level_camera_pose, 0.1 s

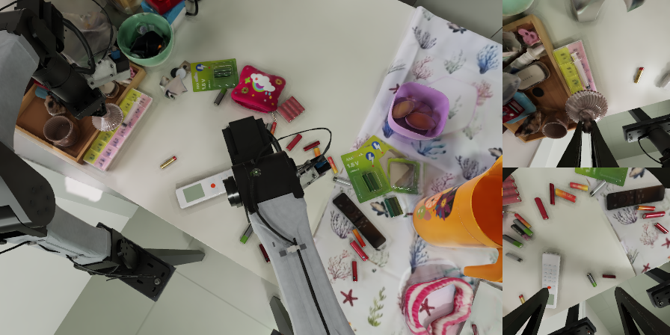R 39 617 102, 16 98 9, 49 0 -87, 92. L -329 633 296, 7 100 -1, 67 -6 -74, 13. Camera 758, 0 97 26, 100 0 0
R510654275516598509549500413092 L418658324507600499567494426013

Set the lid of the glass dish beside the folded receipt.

R522643268509598517562508422092 L434656325505600503572498430000
